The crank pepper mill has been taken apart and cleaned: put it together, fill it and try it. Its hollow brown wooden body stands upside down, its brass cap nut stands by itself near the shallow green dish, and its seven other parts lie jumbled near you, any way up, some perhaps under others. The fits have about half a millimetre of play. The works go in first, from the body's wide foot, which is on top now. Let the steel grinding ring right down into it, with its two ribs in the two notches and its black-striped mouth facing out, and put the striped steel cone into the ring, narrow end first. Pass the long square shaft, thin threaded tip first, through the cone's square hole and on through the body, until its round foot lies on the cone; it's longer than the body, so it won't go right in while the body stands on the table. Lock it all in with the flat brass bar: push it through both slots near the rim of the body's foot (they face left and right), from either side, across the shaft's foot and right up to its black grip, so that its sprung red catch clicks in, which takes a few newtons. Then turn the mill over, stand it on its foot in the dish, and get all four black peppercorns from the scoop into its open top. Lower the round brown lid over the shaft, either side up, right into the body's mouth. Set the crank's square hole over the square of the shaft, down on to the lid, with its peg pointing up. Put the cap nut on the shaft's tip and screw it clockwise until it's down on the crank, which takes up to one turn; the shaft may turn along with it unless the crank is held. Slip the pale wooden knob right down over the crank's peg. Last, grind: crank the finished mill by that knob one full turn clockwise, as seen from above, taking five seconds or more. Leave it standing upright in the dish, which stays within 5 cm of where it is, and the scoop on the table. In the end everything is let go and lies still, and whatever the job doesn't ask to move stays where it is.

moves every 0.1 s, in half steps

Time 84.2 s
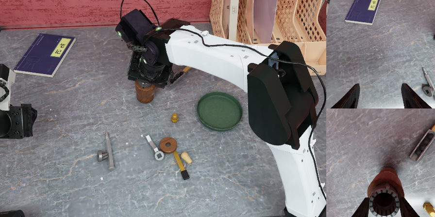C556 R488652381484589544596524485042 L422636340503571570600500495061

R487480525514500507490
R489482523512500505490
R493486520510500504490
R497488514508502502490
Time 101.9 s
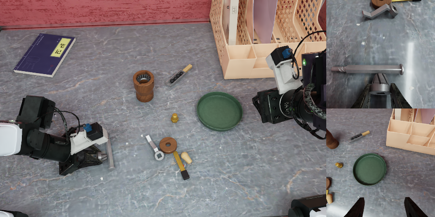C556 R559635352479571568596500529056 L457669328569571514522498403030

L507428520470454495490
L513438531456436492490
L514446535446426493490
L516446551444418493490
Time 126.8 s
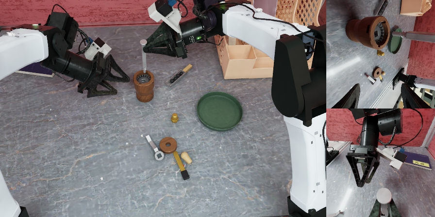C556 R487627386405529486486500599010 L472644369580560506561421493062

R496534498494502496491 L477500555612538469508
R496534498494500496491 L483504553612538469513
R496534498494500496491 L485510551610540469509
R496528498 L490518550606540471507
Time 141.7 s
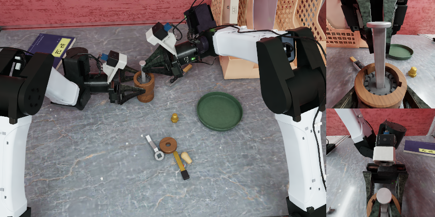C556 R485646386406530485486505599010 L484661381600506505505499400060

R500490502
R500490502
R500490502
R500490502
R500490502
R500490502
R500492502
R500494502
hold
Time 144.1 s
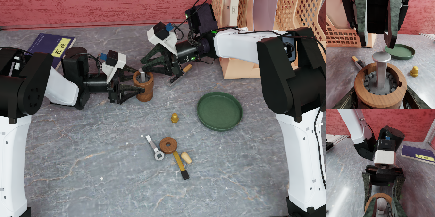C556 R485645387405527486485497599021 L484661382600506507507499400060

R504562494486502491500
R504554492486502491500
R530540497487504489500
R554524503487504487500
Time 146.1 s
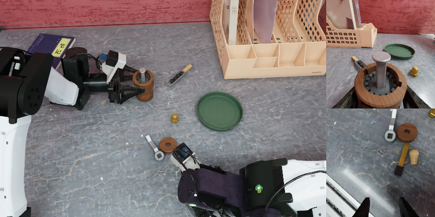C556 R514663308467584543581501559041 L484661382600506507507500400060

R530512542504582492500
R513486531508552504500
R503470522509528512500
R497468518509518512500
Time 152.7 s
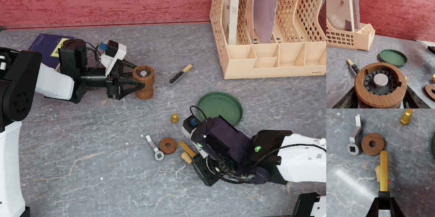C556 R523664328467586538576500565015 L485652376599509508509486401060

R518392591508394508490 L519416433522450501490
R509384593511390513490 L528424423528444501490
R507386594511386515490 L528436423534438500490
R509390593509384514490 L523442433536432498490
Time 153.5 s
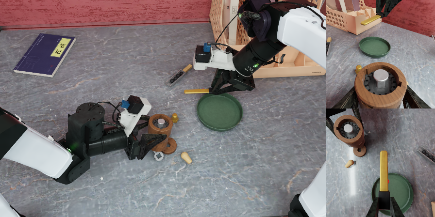C556 R529641362448585496498503600015 L497654340587527541546487412060

R450470465501452512490 L477410571539462482490
R461472474504470510490 L483408561537472480490
R477474489506486510490 L488410549537480480490
R482476499508492510490 L490410546537482480490
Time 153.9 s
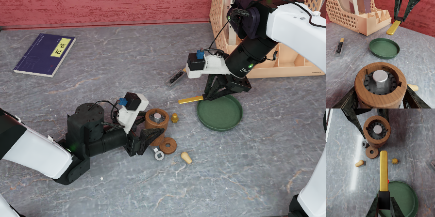C556 R526640357449585486483506598015 L495654344583526550554489416060

R482476505508494510490 L494412540535486482490
R482476505508496510490 L499422530531490483490
R484476507508498508490 L503434520527496485490
R486482505506498506490 L505448514523498487490
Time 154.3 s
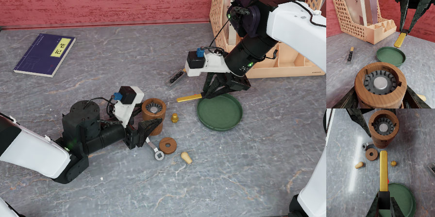C556 R524639357447584487482504598015 L494648347580518556558494419060

R490488504504498504490 L508458510517500489490
R494492502 L506470506512502493490
R498496502 L506484502506502496490
L502496498
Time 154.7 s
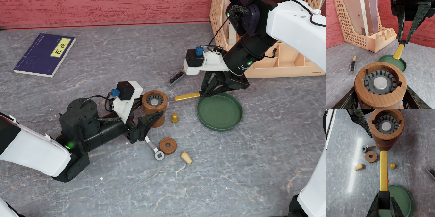C556 R523638358445583487481503598015 L494643349581511558558497419060

L502504496
L502508496
L502506496
L502506496
L502506496
L502506496
L502506496
L500506496
L500506498
L500506498
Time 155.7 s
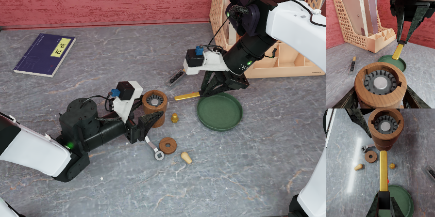C556 R523638358445583487481503598015 L495643348581511557558497419060

L500506498
L500504500
hold
hold
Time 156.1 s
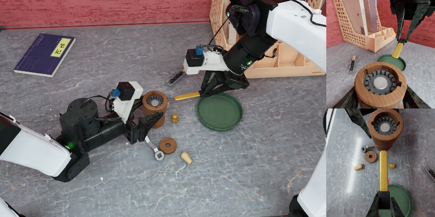C556 R523637358445583487481502598015 L495644348581512557558497418060

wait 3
R496506500498500502490
R492510502496502506490
R488514501494502508490
R484518499492502510490
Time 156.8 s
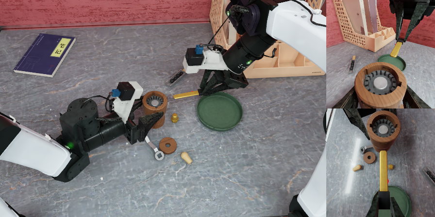C556 R523637359444582489481500598015 L495644348581512557558497418060

R482522497488502509490
R482530495486502509490
R486532491484502505490
R490534492484502503490
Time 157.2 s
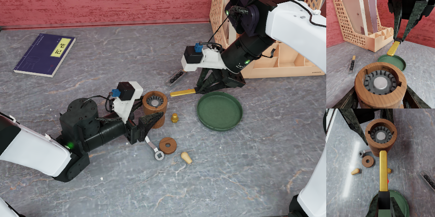C556 R521636359440580489480499598016 L495644348581512557558497418060

R494532492484502501490
R496532492484502501490
R498534492484502499490
R498534492484502499490
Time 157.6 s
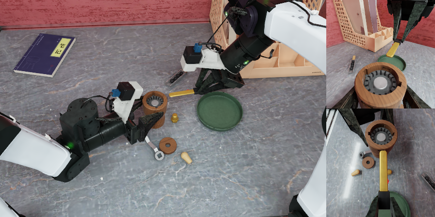C556 R520638359440579487480501598016 L495644348581512557558497418060

R500530492486502499490
R500516494492502500490
hold
hold
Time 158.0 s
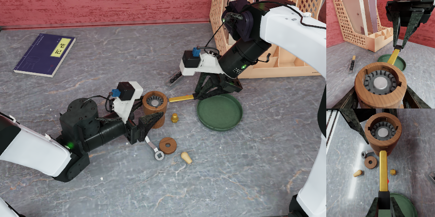C556 R520641358440578484481506598016 L495644348581512557558497418060

hold
hold
hold
R500498500
hold
hold
hold
hold
hold
R500496500
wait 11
R500496500
R500496500
hold
hold
hold
hold
hold
hold
hold
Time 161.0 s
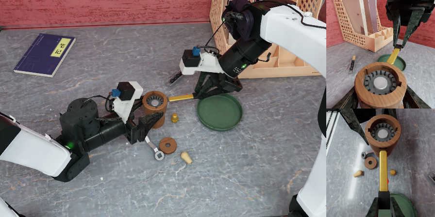C556 R520640358440578484481506598016 L495644348581512557558497418060

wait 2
R498500500
R496500500
R494500500
R492500500
R492500500
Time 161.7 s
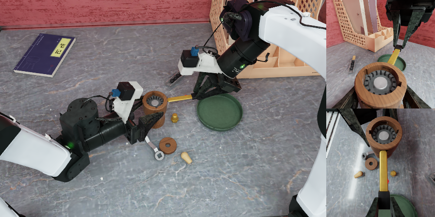C556 R519640358440578483481506598016 L495644348581512557558497418060

R492500502
R490500502
R488500501
R488500501
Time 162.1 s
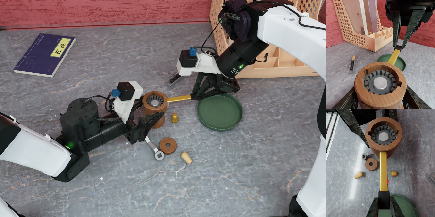C556 R518640357441579484482507598016 L495644348581512557558497418060

R488500501
R494500502
R496500502
hold
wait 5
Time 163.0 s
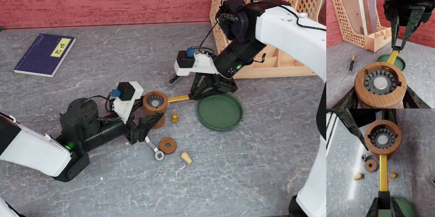C556 R517640357440579484481506598016 L495644348581512557557497418060

R492500498
R484498495
R474498493
R470498493
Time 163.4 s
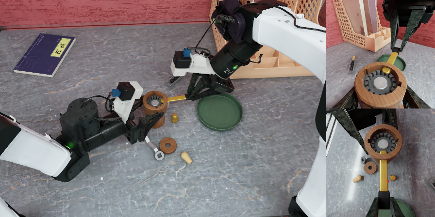C556 R514640357440579484481505598016 L495644348581512557558497418060

R472500493
R482500495
R486500495
R486500497
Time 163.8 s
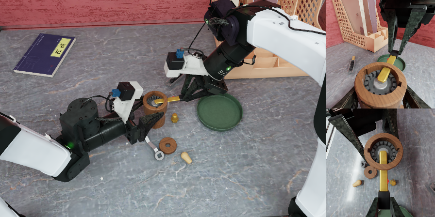C556 R511640356440578484481505598016 L495644348582512557557497418060

R484500495
R484500497
R486500497
R486500497
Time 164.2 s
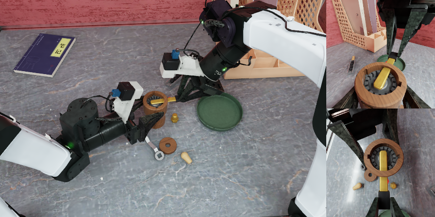C556 R509640356440578484481505598016 L495644348582512557557497418060

R492500500
R494500500
hold
hold
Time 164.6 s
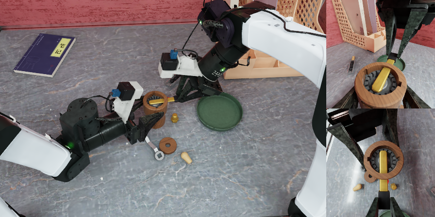C556 R508640355440578484482505598016 L495644348582512557557497418060

R498502500500500502490
R498502500498502504490
hold
hold
hold
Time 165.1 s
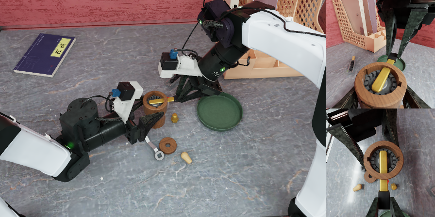C556 R508640356440578485482506598016 L495644348582512557557497418060

hold
hold
hold
hold
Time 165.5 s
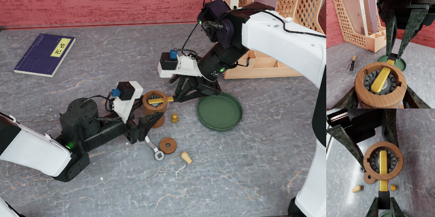C556 R508640356439578485482505598016 L495644348581512557558497419060

hold
hold
hold
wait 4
R498500496500500500506
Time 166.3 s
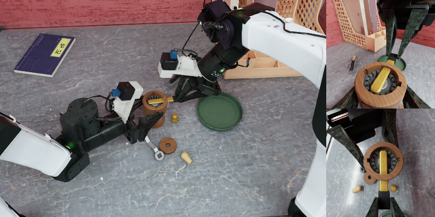C556 R508640356438577485482505598016 L495644348581512557558497418060

R496500496
R492500498
R488500497
R484498497
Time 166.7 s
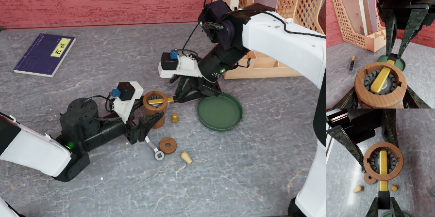C556 R508640355438577485484506598016 L495644348581512557557497418060

R480498497
R474498497502494500500
R470498497502490500500
R468498496502488500500
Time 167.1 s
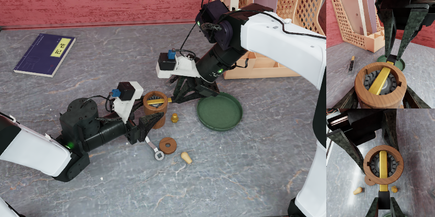C556 R506640355438577485483506598016 L495643348582511556557497418060

R468500498502488500500
R466502496500494502500 L498504500
R464504496500500502500 L498506500
R466504494500506502500 L498506500
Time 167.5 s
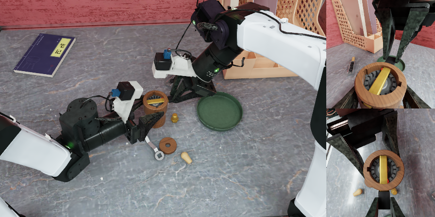C556 R504639355439578485483506598016 L495643348582511557557497418060

R470504495500510502500 L498506500
R472502495500508502500 L500504498
R472498497
R472496497500496504500
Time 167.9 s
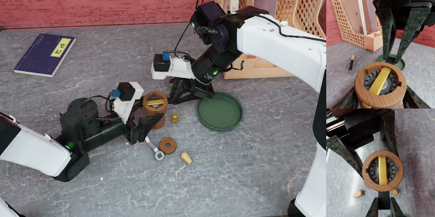C556 R504640354439578487487507599016 L495644348582512556557496418060

R472496497500492504500
R472496497500492504500
R472496499502492504500
R472496499502492504500
R472496499502492504500
R472498497500492504500
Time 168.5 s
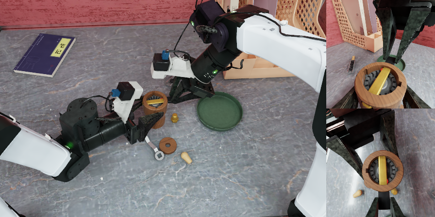C556 R504640355439579487486506599016 L495644348582512557557497418060

R472500497500492506500
R472500497500492506500
R474500495500494506500
R474500495500494506500
R474500495500494506500
R474500495498494504500
R474500493498494504500
R474500495498494504500
R474500495500494506500
R474500495500494506500
R474500495500494506500
R474500495498494504500
R474500495498494504500
R474500495498494506500
R474500495500494506500
R490500500500494506500 L500502500474496497490
R506502500500494506500 L502504502448492493490
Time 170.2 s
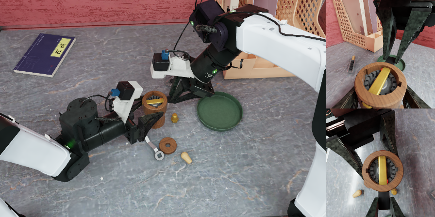C556 R504640355439578487485505599016 L495643348581513557558493419060

R504502500500494506514 L506508506426490492490
R504502500498494504508 L509510512412486492490
R524478503 L513516515404486491490
R548452508 L513518511402486491490
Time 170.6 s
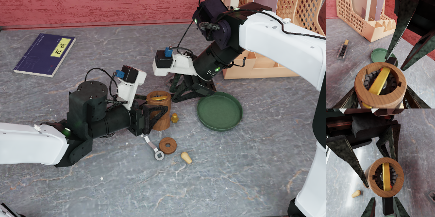C556 R505637355437576485483505598024 L498642350579531552561462430060

R564430507 L513518513402484493490
R575424516500500496500 L514516507402486491490
R568450503517516489518 L522518501400490489490
R553474487531530481518 L524524497398492489490
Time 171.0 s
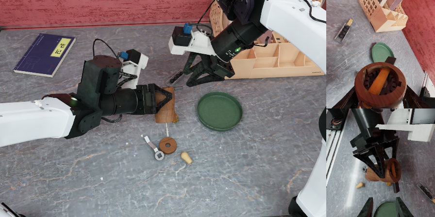C556 R513625357435575490486502599036 L500641357576548544565436459060

R540496468545544478532 L526524493396494489490
R529502479557554477522 L527518489399494487490
R520514495563562477532 L527512487399494485490
R515520513565568477521 L527506483399494485490
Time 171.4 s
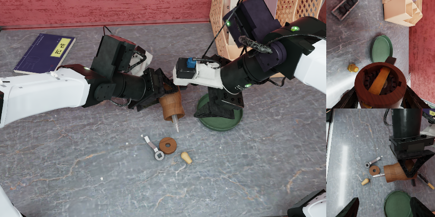C556 R515625341441579516500481598077 L504644362575560526563423496060

R513524529567576479516 L525504481397494485490
R514520541573582482505 L523500477395494483490
R513518569571580485500 L517498471395494483490
R513516593569578491500 L514496467393494483490
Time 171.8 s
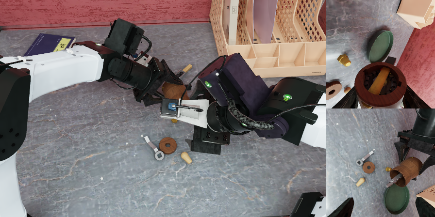C556 R513632336456577546516456588087 L508646367577563506558426534060

R517496595554564497500 L512492463391494483490
R518484581540548500500 L510486460389494481490
R515474561530534503500 L504482456415498484490
R512478547524526503500 L500478454439502485490
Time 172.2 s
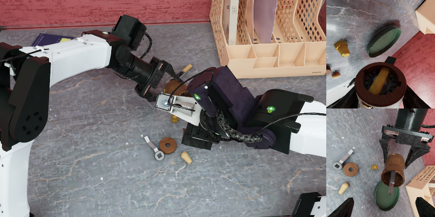C556 R514633343466570562529445578087 L509648368580559489552441562060

R512484539520520501500 L500474454459504488490
R512488535516518499500 L504472462469506486490
R513492529514516497500 L504474468475506489490
R511496523510512496500 L504474468477506489490
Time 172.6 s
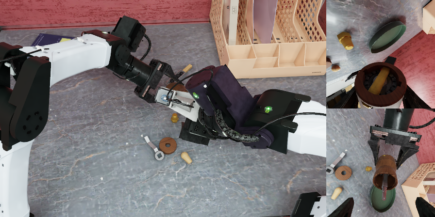C556 R514632346468566568533441573087 L509648367581557485551446567060

R511496515508510496500 L503476472481506489490
R510498508504506498500 L503482478485506489490
R506500504 L501484484488504491490
L500488490492504494490
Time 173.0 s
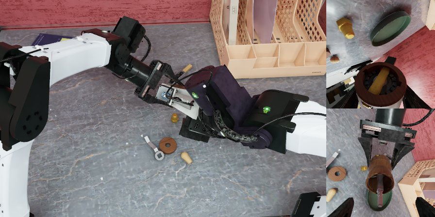C556 R515631347471564571535438570087 L509646364582553480550449570060

L500494496
hold
hold
L500506500
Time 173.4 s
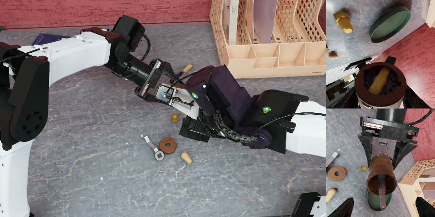C556 R515631347472565571535438570087 L509644364583551478549449571060

L500508502
L500508502
L500506502
hold
hold
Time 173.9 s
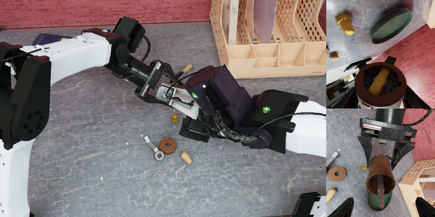C556 R515631347472565571535438570087 L509645364583551478550450571060

hold
R494514508496498500500
R487524517494496500500
R483530523494496502500
R483522523496496504500
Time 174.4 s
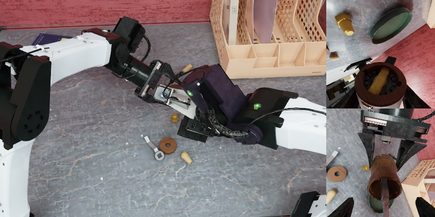C556 R514636349473568568535441573087 L509645364583551478550450571060

R481512519500494504500
R483508517502494504500
R485506517502494502500
R487508517
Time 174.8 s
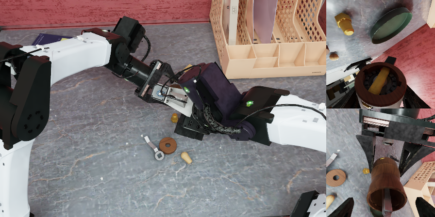C556 R513638352472569567535442574087 L509645364583551478550449570060

R489508515
R489506515
R491502514
R494500510
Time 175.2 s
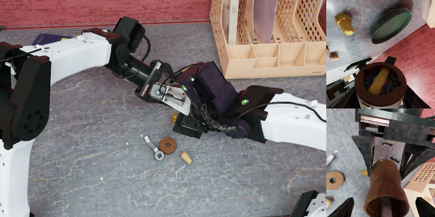C556 R512640353472569567534442574087 L509645364583551478550449570060

R494498506
R496498504
R496498504
R496498504
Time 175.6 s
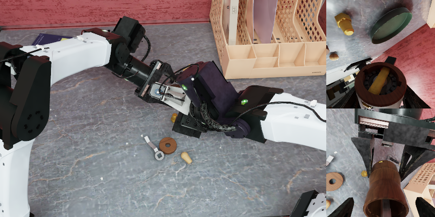C556 R512640354471568567534442574087 L509645364583551478550449570060

hold
hold
hold
hold
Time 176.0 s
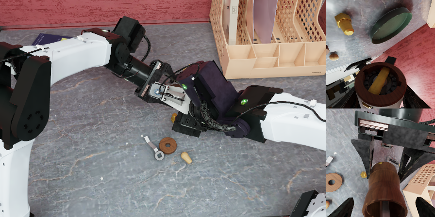C556 R511639354470567567534441574087 L509645364583551478550449570060

hold
R502502500500502500460
R502502500500502500460
R500500500500502502460
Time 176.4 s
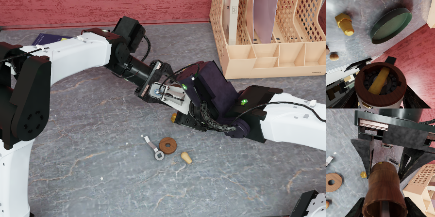C556 R511639354470567568534441574054 L509645364583551478550449570060

R500500498500500502460
R500500498500500502460
R500500498500500500460
hold
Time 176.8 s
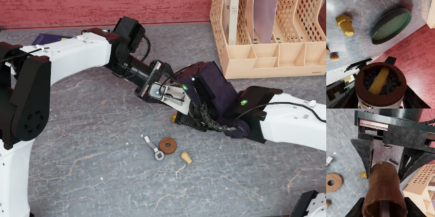C556 R511640354470567568534441573054 L509645364583552478550449570060

hold
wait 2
L500498500500500500514
L500498500500500500512
L500498500500500500511
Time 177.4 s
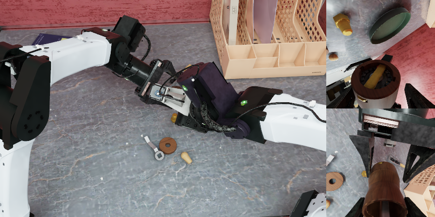C556 R512640354470568567533442574054 L509645364583551479550449570070

R498494504 L498502498
R498492504 L498502498
R498492504
R498492502 L498502498
R496494502 L498502498
R496492502 L498502498
R498492504
R498494504
R498494502
R496494502 L498502498
R498494502
R498494502
R498494502
R496494502
R498494502
R498494502
R498494502
R498494502
R498494504
R498494504
R498494502
R498494502
R498494502
R498494504
R498494502
R498494502
R498494502
R498494502
R515478489486496493490 L478490505
R531462473473490485490 L455476510
R563470491453482472490 L435468511519504511500
